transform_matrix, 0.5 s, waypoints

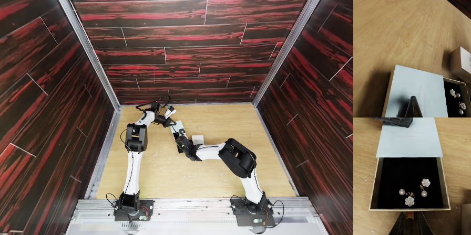R 378 40 19, 73 20 -65, 28 -96 1, 20. L 515 91 50, 7 -83 -55, -85 -33 40, 0. Camera -112 61 892, 63 1 -78, -1 -100 -3
right matrix: 0.625 0.280 0.729 0.378 0.192 -0.960 0.204 0.040 0.757 0.013 -0.654 0.019; gripper: 0.020
left matrix: 0.517 -0.853 0.067 0.515 -0.443 -0.334 -0.832 0.091 0.732 0.400 -0.551 0.050; gripper: 0.000

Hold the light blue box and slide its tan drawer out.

right matrix: 0.623 0.289 0.727 0.373 0.198 -0.957 0.210 0.040 0.757 0.013 -0.654 0.034; gripper: 0.034
left matrix: 0.517 -0.853 0.067 0.508 -0.443 -0.334 -0.832 0.085 0.732 0.400 -0.551 0.076
